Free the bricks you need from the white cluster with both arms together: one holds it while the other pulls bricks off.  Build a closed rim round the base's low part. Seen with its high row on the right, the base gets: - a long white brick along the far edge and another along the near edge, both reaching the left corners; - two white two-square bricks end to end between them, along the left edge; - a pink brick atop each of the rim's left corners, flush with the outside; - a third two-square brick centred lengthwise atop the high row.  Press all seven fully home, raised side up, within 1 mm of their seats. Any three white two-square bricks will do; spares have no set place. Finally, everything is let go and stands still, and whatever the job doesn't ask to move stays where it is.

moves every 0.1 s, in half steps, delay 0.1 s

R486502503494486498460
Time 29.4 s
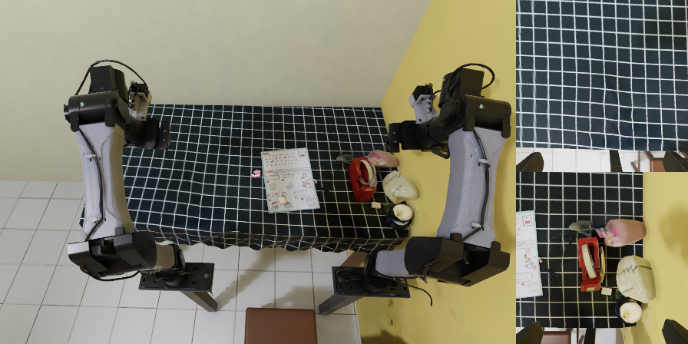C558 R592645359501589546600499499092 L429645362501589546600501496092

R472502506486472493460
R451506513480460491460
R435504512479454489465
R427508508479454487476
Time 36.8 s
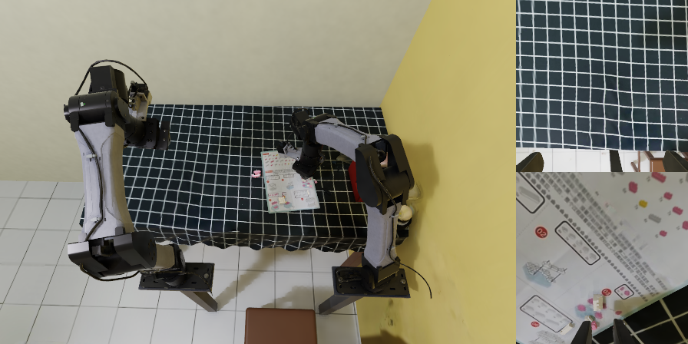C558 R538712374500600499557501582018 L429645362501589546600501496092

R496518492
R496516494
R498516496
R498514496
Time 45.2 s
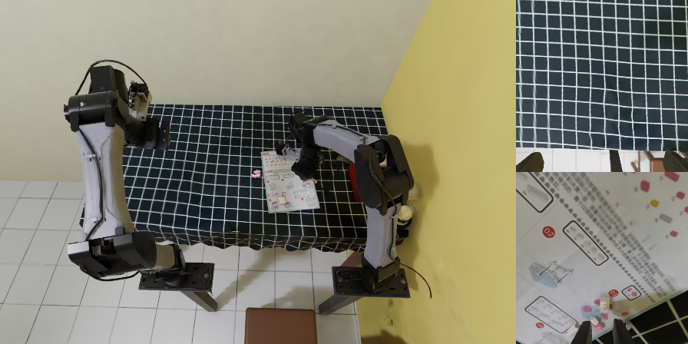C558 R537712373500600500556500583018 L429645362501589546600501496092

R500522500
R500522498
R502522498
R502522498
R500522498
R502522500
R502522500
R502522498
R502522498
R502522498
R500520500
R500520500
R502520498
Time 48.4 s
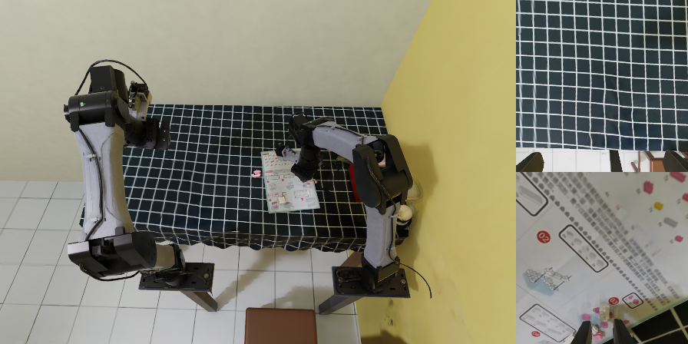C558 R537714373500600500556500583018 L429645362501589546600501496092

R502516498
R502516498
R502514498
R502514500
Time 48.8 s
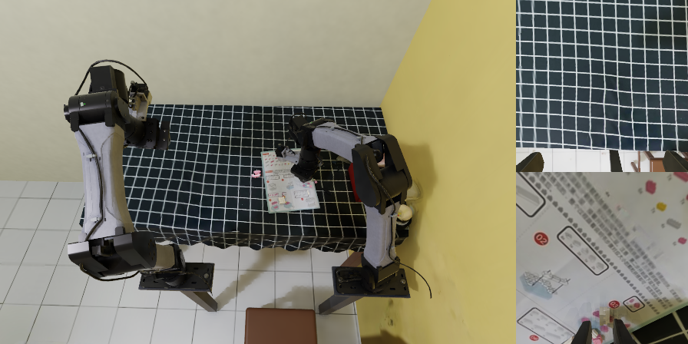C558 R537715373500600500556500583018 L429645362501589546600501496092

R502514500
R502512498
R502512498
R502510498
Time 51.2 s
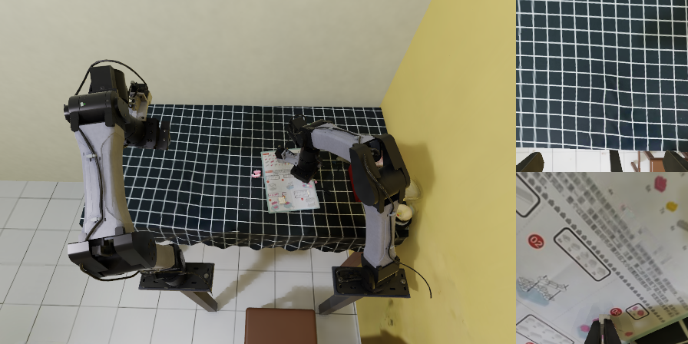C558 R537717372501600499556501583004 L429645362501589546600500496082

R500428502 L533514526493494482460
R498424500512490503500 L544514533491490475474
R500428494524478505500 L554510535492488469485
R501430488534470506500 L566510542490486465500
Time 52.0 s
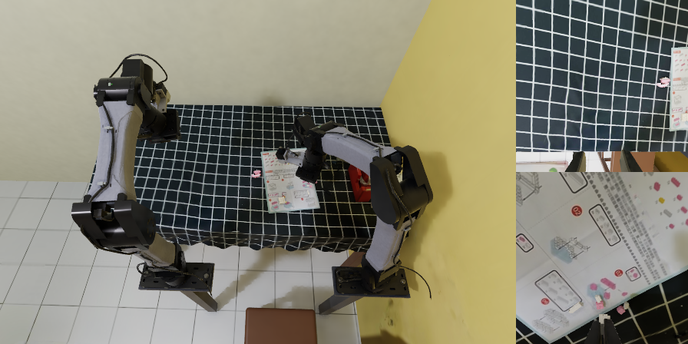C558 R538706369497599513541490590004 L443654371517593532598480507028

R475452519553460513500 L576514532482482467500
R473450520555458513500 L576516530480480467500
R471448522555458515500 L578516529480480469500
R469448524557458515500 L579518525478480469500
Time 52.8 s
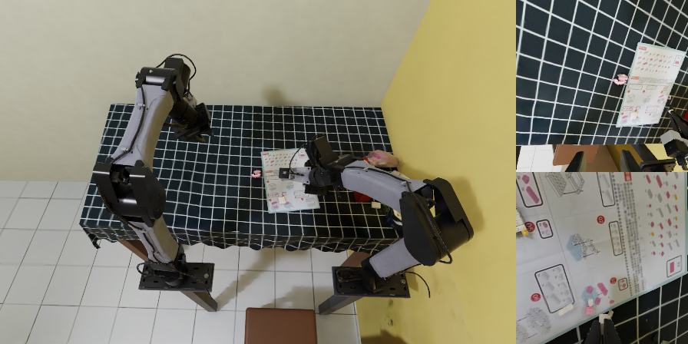C558 R538705366482588543508457590004 L464663378535593514588463529028

R455442517559454521500 L582520511469480476500
R453440515559454523500 L580522507469480478500
R455436517559454523500 L580522505467480478500
R455432517561454524500 L578524499467480480500
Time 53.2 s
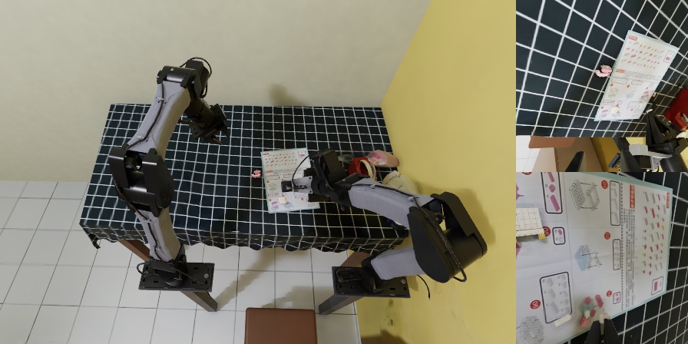C558 R535705364469579553493442581004 L475668380541591504582461542028

R457430518561454524500 L580524499465480482500
R459430518563454524500 L580524495465480484500
R459430516563454524500 L581524493463480484500
R459428512565454524500 L577526488463480486500
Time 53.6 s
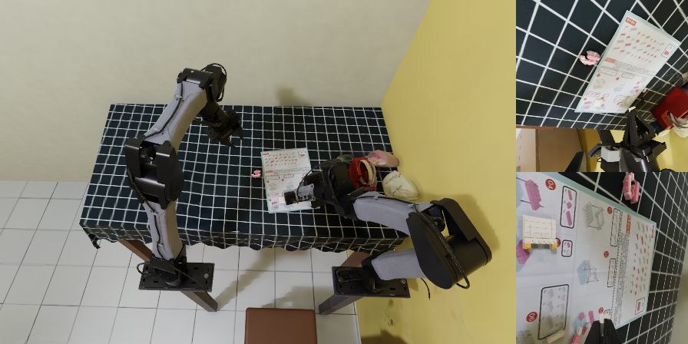C558 R533706363454567558481428567004 L486674379546589493576465554028

R457430510565454524500 L577526486461482488500
R460438506563452522500 L577526482461482490500
R462442504561452522500 L575528480460482492500
R462446502563454522500 L574528474458482494500
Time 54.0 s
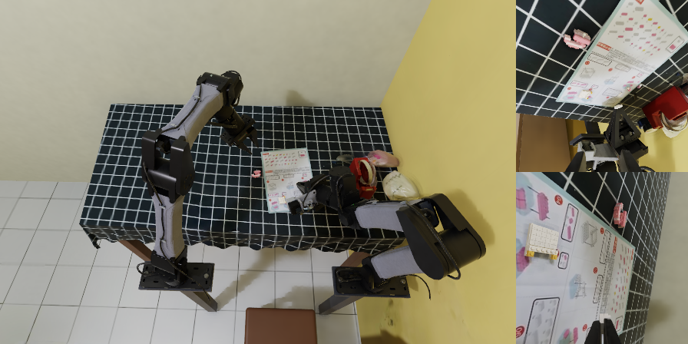C558 R530706362439552560475416549004 L496680378549585483571472565028

R462452498563454522500 L572528474458480496500
R468446498553464519500 L553516481468484494500
R474432502545476517500 L547514481468486496500
R478422507539484516500 L543512480470486496500
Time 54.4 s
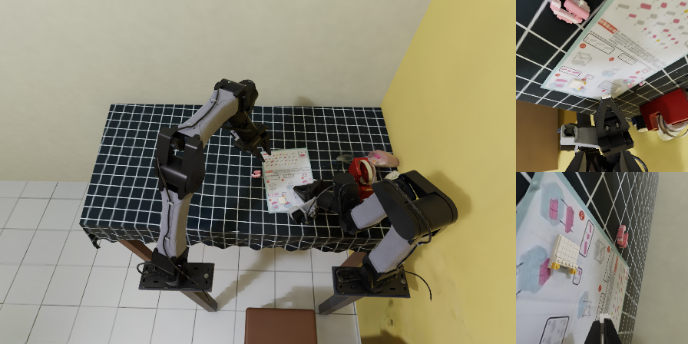C558 R528709361427541555473409532004 L505685375551582474566482573028

R484438505529488512500 L543516480470488498500
R488452501522490509500 L535514478474492498500
R490458499518492509500 L531510480476492497500
R490460499516492509500 L527506482478492497500
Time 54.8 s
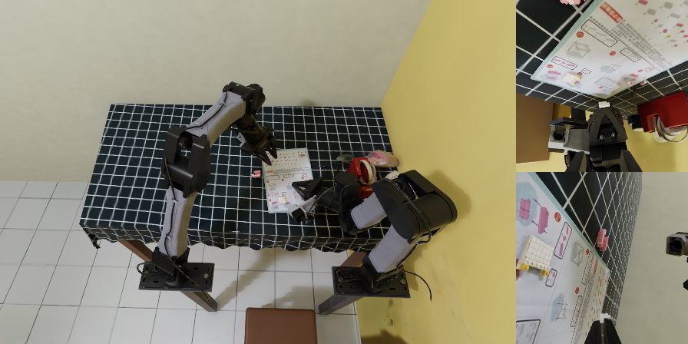C558 R526705362425535556475406524004 L510687374551580469563489577028

R490462499516492509500 L527508482478492497500
R492462500516492509500 L527510482478494499500
R492462500516494507500 L527512482478494499500
R492464500514494507500 L525510481478494499500
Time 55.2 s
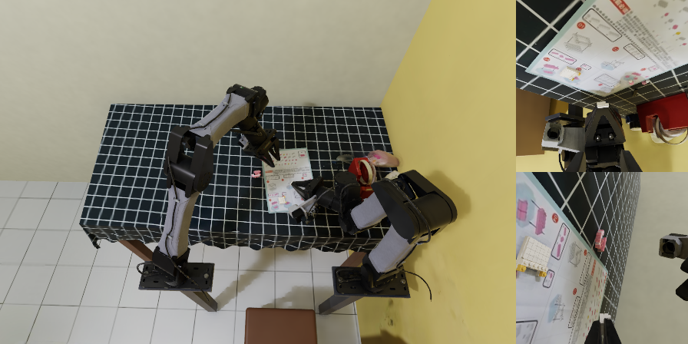C558 R526704362424534556475406523004 L513689372552579467561493579028

R492466500514494507500 L523508481480494499500
R492466500514494507500 L521504483482496497500
R492466500514494507500 L517500487484498497500
R492466500514494507500 L513500489486498497500
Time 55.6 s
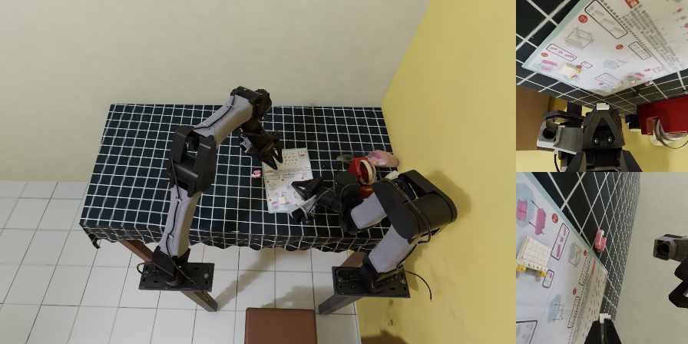C558 R526704362424534556475406523004 L515690371552578465560497580028

R492464500514494507500 L511500489486498497500
R494466500514494507500 L509500484486498497500
R496472500512496507500 L509500484486498497500
R496474500510496505500 L507500484486498499500
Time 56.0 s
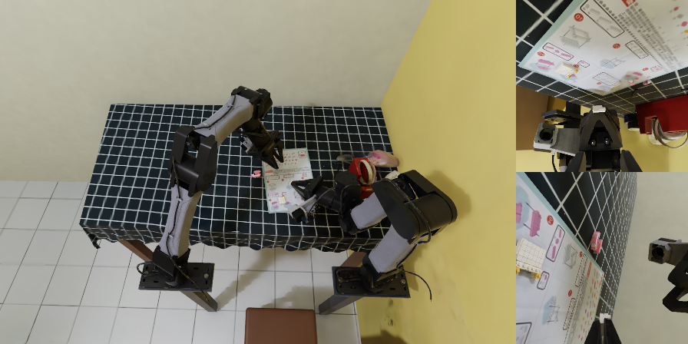C558 R525703362423532555476405521004 L515690372553577465559496580028

R498478500508498504500 L507500484486498499500
R498480500508498504500 L507500484486498499500
R498480502508498504500 L507500484488498497500
R498480502506498504500 L507500484488500497500
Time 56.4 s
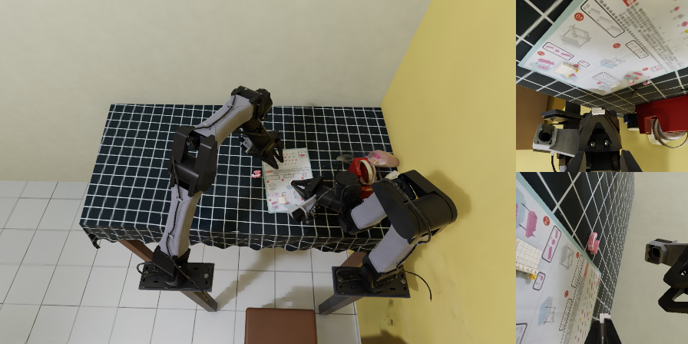C558 R525702362423531555476405520004 L515690372553577465559497581028

R498482500506498502500 L507502486488500499500
R498482500506498502500 L505502486488500499500
R500482500506498502500 L505502486488500499500
R500482500506498502500 L503500486490500499500
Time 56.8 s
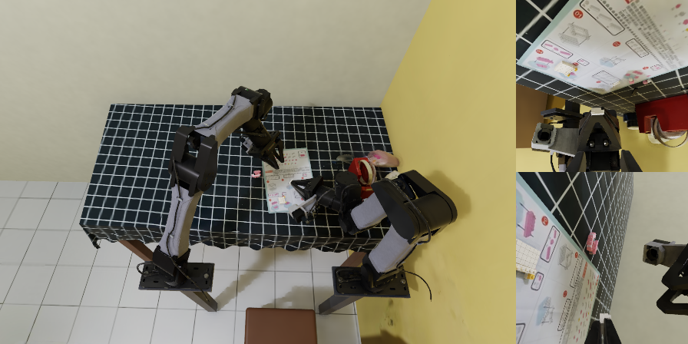C558 R525702362423530555476405519004 L516690372553577464559497581028

R500484500506498504500 L503500486490500499500
R500484500 L503500486490500499500
R500484500 L503500486490500499500
R500486500 L503500486490500499500
R500486500 L503500486490500499500
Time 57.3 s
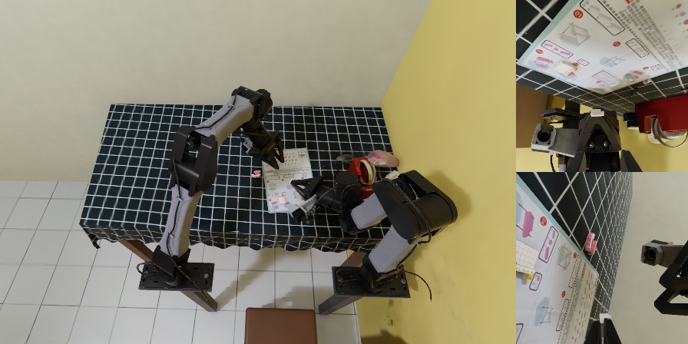C558 R525702362422530555476405519004 L516690372553577464559497581028

R500486500 L503500488490500499500
R500486500 L501500488492500502500
R500486500 L498500492494500502500
R500486500 L498496492
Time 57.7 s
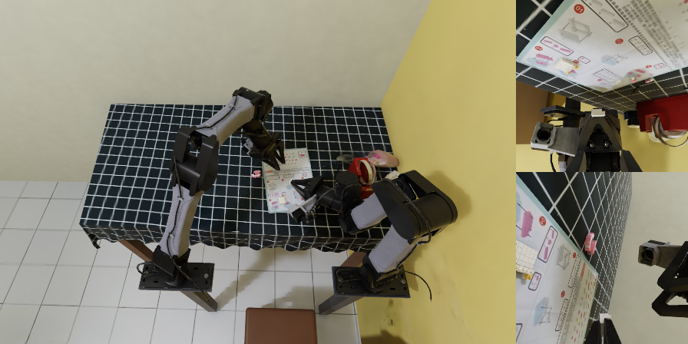C558 R525702362422530555477405518004 L516690371554575462559498581028

R500486500 L496496494
R500486500 L496496494
R500488502 L507510486494498502500
R500488502 L515524479494498500500
R500490502 L519534475492498500500
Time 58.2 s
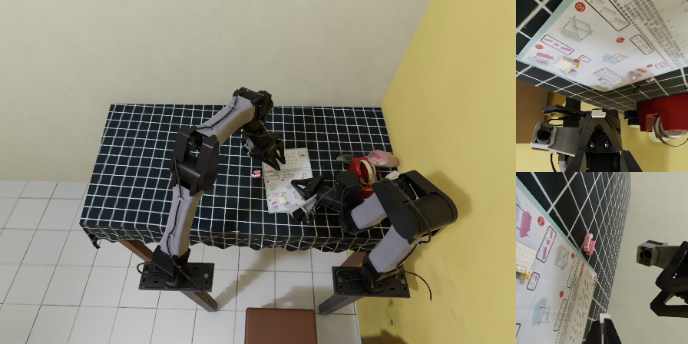C558 R525701362422529555477404518004 L517691370554575461559500581028

R500492500 L521536477494498498500
R500492500 L518518493
R500492502 L514516497502496494500
R500492502 L514514499502496496500
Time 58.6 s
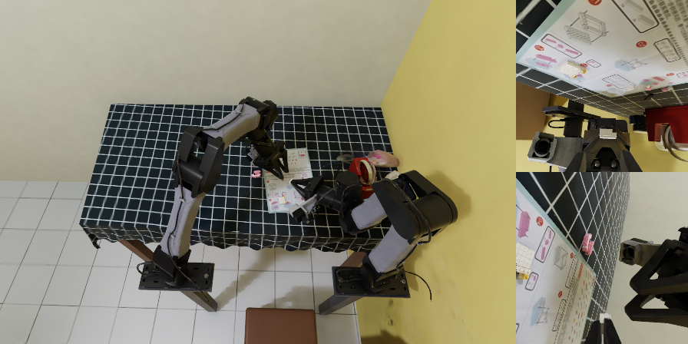C558 R525701362422529555477404517004 L520696366553573458559504581028

R500494502 L512514495
R500492502 L514508495
R500492502 L512508495
R500494502 L510506497
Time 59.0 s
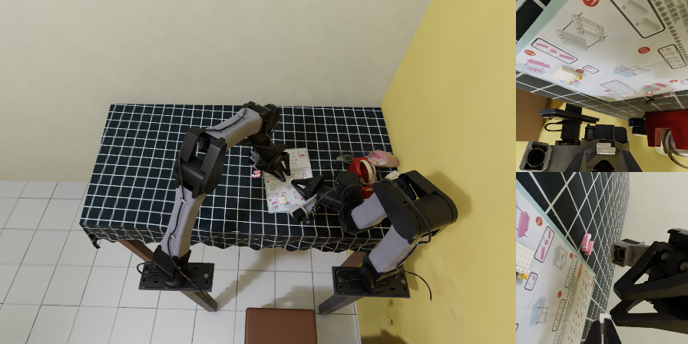C558 R525701362422528555477404517004 L521699365553573458558504581028

R500494502 L510504499
R500494502 L508506496
R500494502 L506502496
R500494502 L504498498
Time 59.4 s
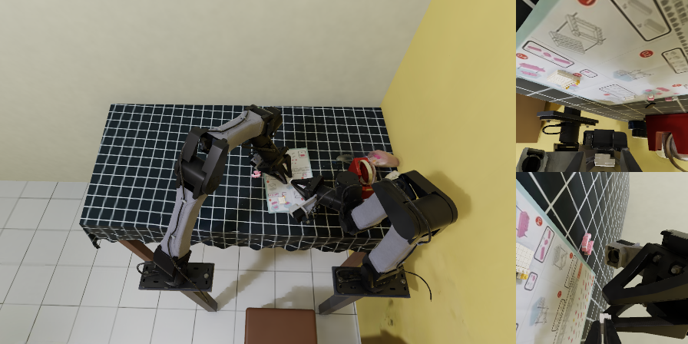C558 R525701362422528555477404517004 L523701364553573458558504581028

R500494502 L502494502504498494500
R500494502 L502492502
R500494502 L500492502
R500496502 L500488502
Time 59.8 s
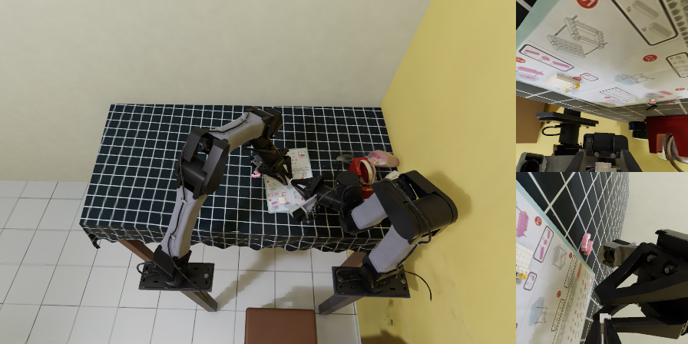C558 R525701362422528555477404517004 L523702364554573458558504581028

R500496500 L500490502
R500496500 L500490502
L500490502
L498490502
L498488502
L498488502
L498490502
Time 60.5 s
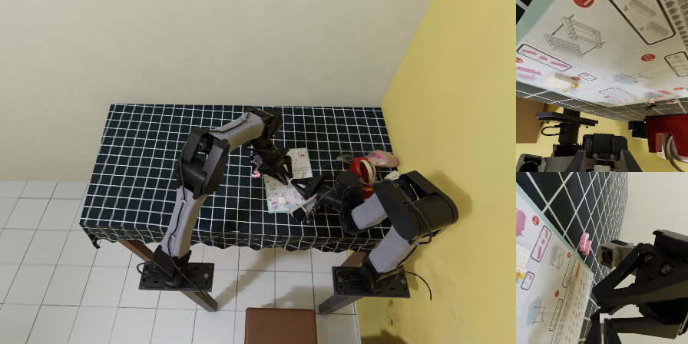C558 R525700362422528555478404516004 L523702364554573458558504581028

L498490502
L498490502
L498490502
L498490502
L500488502
L502484502
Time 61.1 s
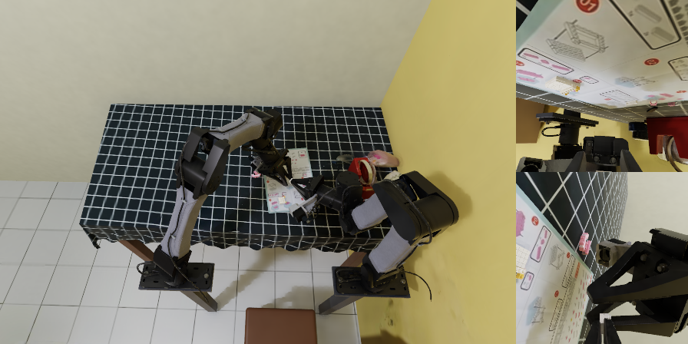C558 R525700362422528555478404517004 L523703363554573457558504581028

L502482502
L500482504
L500484502
L500484502
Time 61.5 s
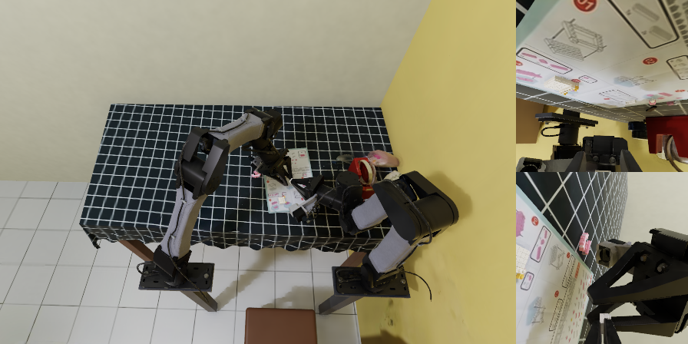C558 R525700362422528555478404517004 L523703364555572458558504582028

L500484502
L500486502
L502484502
L502482502504500500500
L504482502
L504480502
L506480502506500500500
L506478502508500500500
L506480502508500500500
L506480504508500500500
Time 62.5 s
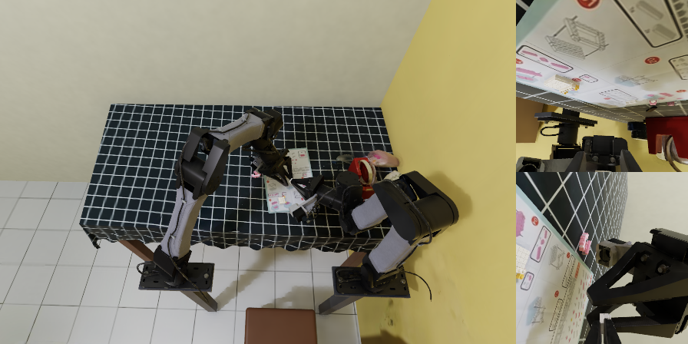C558 R525700362422528555478404517004 L523703363554572458557505582028

L504482506508500500500
L502484506508500500500
L502484506508500500500
L502484506508502500500
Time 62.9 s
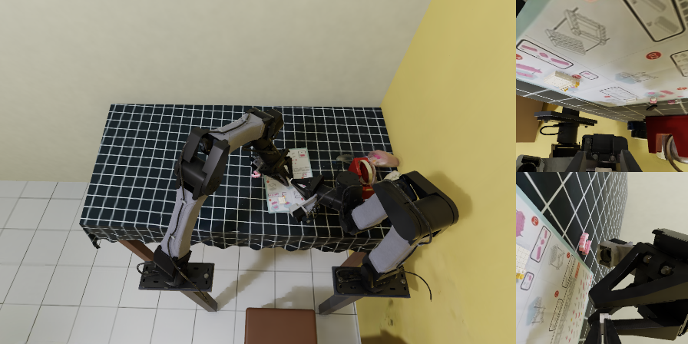C558 R525700362422528555478404517004 L524702363555573458557505582028

L502484506508502500500
L502484506508502500500
L502484506508502500500
L502484506508502500500
L502484506508502500500
L502484506508500500500
L500486506508500500500
L498492504
L498500504
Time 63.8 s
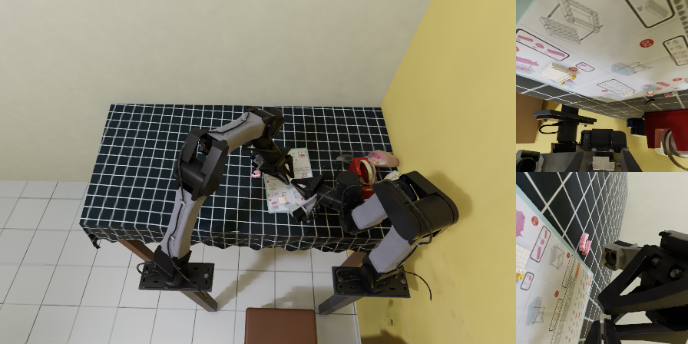C558 R525700362422528555478404517004 L524700363555573459557502582028

L498504504
L498504504
L498504504
L498504504
L498504504
L498504502
hold
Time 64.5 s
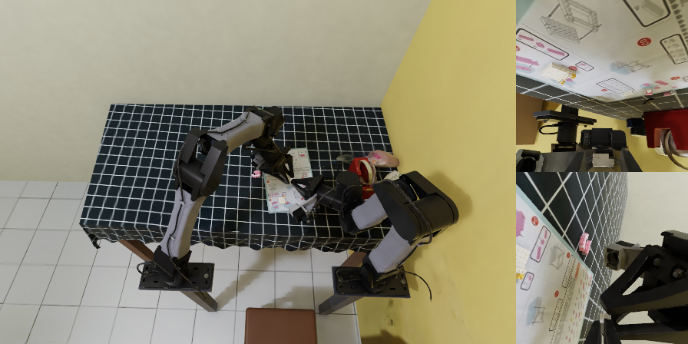C558 R525700362422528555478404517004 L524700364555574460557502582028

hold
hold
L502500502500500500495
L500500502500500500495
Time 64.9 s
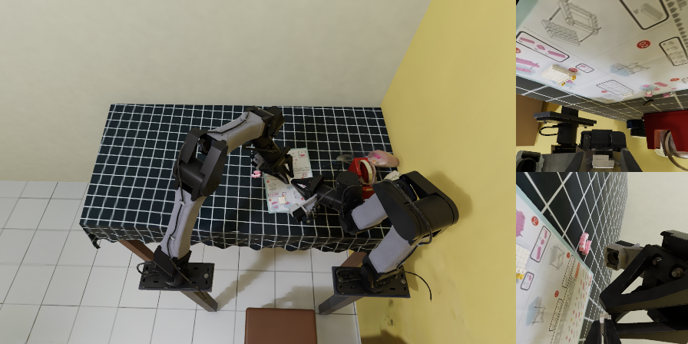C558 R525700362422528555478404517004 L524700364554574460557502582027

L500500500500500500495
L500500500500500500495
L502500500500500500495
L502500502500500500495
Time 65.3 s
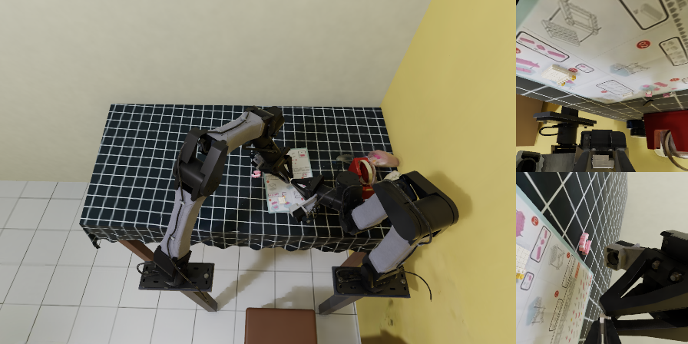C558 R525700362422528555478404517004 L524700364554574460557502582019

L500500502500500500495
L500498502500500500495
L500498502500500500495
hold
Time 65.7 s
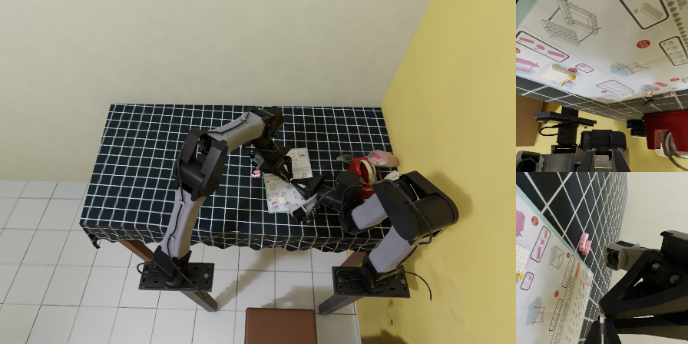C558 R525700362422528555478404517004 L524700364554574460557502582015

R500504500498502498500 L502488502502500498500
R502506498 L504478504504500496508
R502510498496502498500 L506470504504500496500
R504512498494502498500 L506470504504500496500
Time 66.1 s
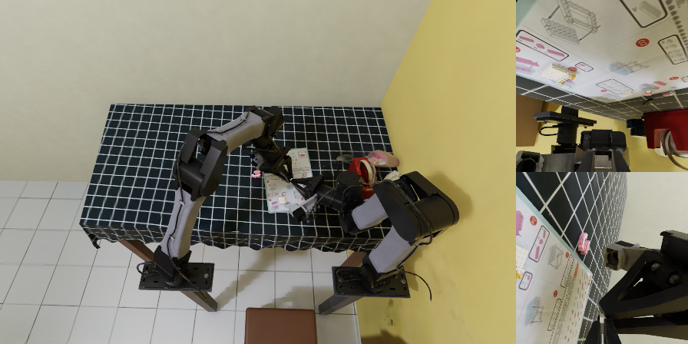C558 R525699362422527556478404516004 L524700364554574461557501582015

R504516496492502498500 L504468504504498496500
R502520494490500495500 L504468502504498494500
R502522494490500495500 L504468502504498494500
R502522494490500495500 L504474502
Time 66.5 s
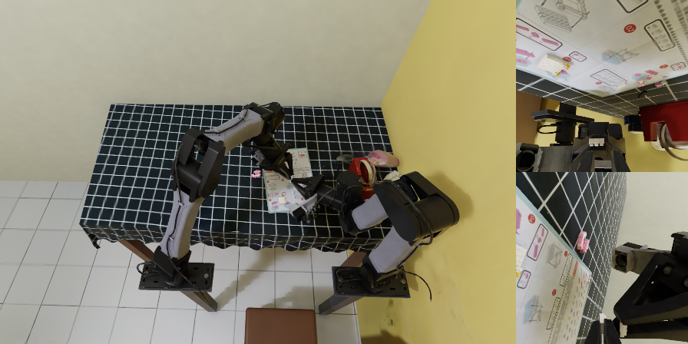C558 R525699362422527556478404516004 L524696365555575464557497582015

R502522492490500495500 L504478504502500496500
R502522494490500495500 L502484502
R502522494490500495500 L500488500
R502522494490500495500 L498492496
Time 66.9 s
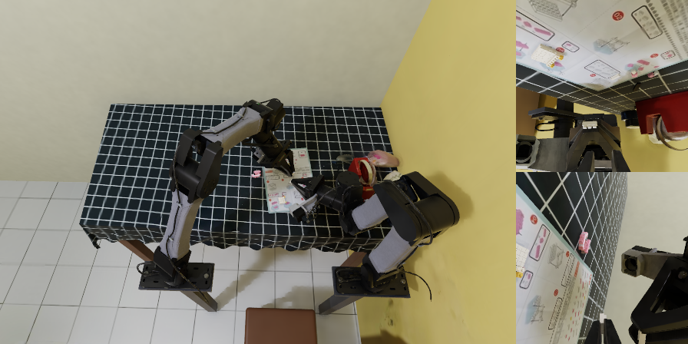C558 R525700362422528556478404517004 L525693366557575466557495582015

R502520494490500495500 L498492496
R502520494490500495500 L498494496
R502520494492500496500 L498492496
R502518494492500498500 L498494496
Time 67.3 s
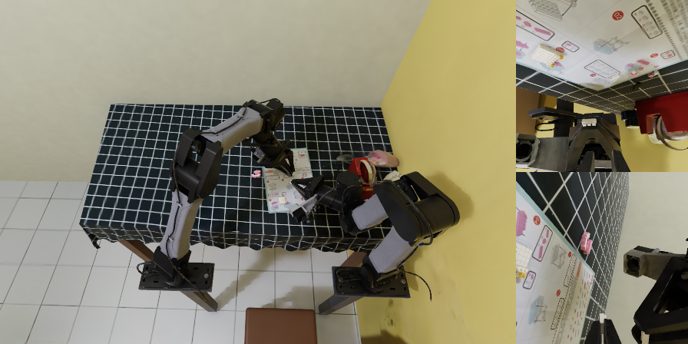C558 R525700362422528556478404517004 L525693366557575466557495582015

R502518496492500498500 L498492496
R502518496492500498500 L498492496
R502516496492500498500 L498492496
R502516496492500498500 L498492496
R502516496492500498500 L498492496
R502516496492500498500 L498494496
R502516496492500498500 L498496496
R500516496492500498500 L498496498
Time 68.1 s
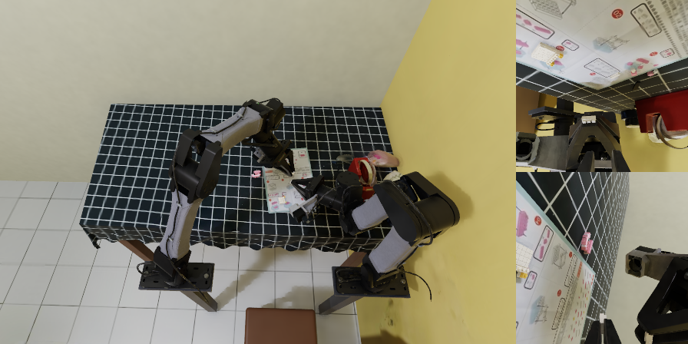C558 R525701362422529556477404518004 L525693366557575466557494582015

R500514496494500498500 L498498498
R500510498
R500508498
R500508498
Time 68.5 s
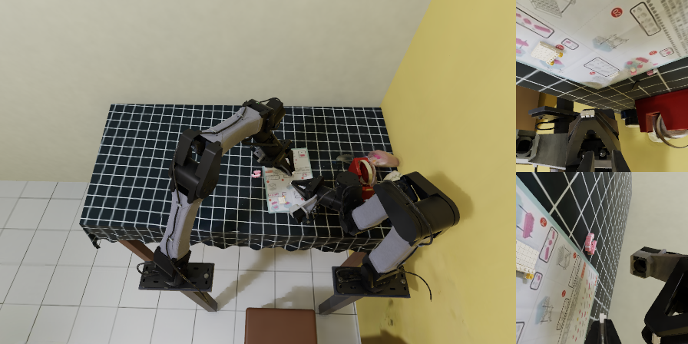C558 R526701361422530555477405519004 L525693366557575466557494582015

R500508498
R500508498
R500508498
R500508498
R500508498
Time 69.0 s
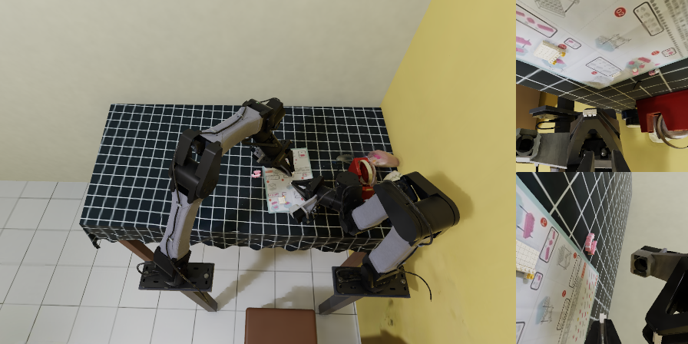C558 R526701361422530555477405519004 L525692365557575465557495582015

R500508498
R519498487 L498512500508510504500
R537488476500500500500 L494526500515520511500
R550474467504500500500 L488538503521530515500
R550464463510496503500 L482556501525536521500
